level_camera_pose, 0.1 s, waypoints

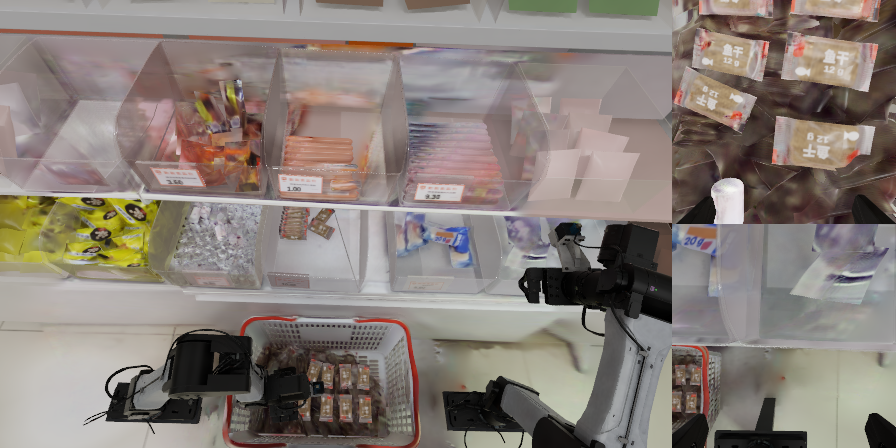R 443 655 295, 1 89 45, 100 -1 0, 95. L -93 1104 150, 29 95 9, 11 6 -99, 83. Camera 838, 2 83 55, 100 -2 0
R611664324501589545600499500095 L477776288529595509511506401083

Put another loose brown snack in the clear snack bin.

L481773282533594501502501400083
